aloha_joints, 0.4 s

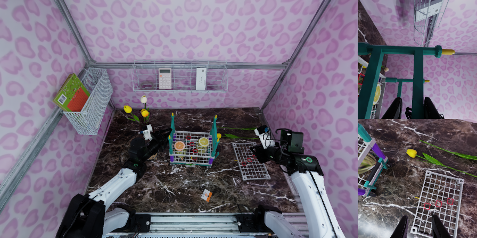R joints -9 57 59 -52 -19 -20, 272 -292 234, 64 22 -74, 31 -95 -1, 28. L joints -20 71 32 38 23 -89, 347 110 263, 73 -68 -1, 1 -1 100, 27. Camera -81 59 886, 63 1 -77, 0 -100 -1
[-0.341, 1.234, 0.562, 0.667, 0.405, -1.557, 0.29, -0.161, 0.992, 1.027, -0.911, -0.327, -0.347, 0.30]

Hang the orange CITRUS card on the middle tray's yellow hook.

[-0.285, 1.089, 0.493, 0.567, 0.465, -1.518, 0.31, -0.080, 0.957, 0.790, -0.657, -0.183, -0.190, 0.31]
